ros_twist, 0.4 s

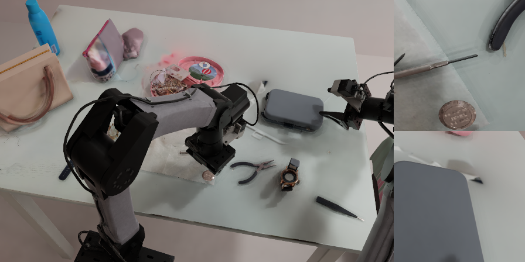R 520 -141 85, 30 86 -42, 91 -14 38, 65. L 263 107 49, 4 -3 -100, -45 -89 1, 46. Camera -188 -3 843, 55 18 -81, 30 -95 -1

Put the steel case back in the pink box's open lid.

right_twist: {linear: {x: 0.000, y: 0.000, z: 0.000}, angular: {x: 0.00, y: 0.00, z: 0.00}}
right_gripper: {position: 0.065}
left_twist: {linear: {x: -0.012, y: 0.010, z: -0.060}, angular: {x: 0.00, y: 0.01, z: 0.00}}
left_gripper: {position: 0.046}
